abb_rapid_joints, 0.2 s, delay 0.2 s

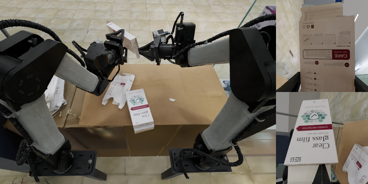R joints 10 99 53 22 -62 59, 386 -28 187, 29 94 -19, 11 -23 -97, 0. L joints -25 104 38 73 -2 -93, 433 38 203, 91 -41 11, -8 10 99, 81. Camera -85 -5 555, 58 -3 -82, -2 -100 2
T_ROB_R: MoveAbsJ [9.5,98.6,52.9,22.5,-61.7,59.4], vmax, fine, tool0;
T_ROB_R: g_MoveTo 0.0;
T_ROB_L: MoveAbsJ [-25.4,104.3,37.8,72.9,-1.5,-93.4], vmax, fine, tool0;
T_ROB_L: g_MoveTo 81.0;

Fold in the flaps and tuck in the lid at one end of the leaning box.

T_ROB_R: MoveAbsJ [8.8,96.7,52.1,24.2,-61.0,60.4], vmax, fine, tool0;
T_ROB_L: MoveAbsJ [-21.7,104.2,37.7,73.5,-1.6,-93.7], vmax, fine, tool0;
T_ROB_L: g_MoveTo 78.2;
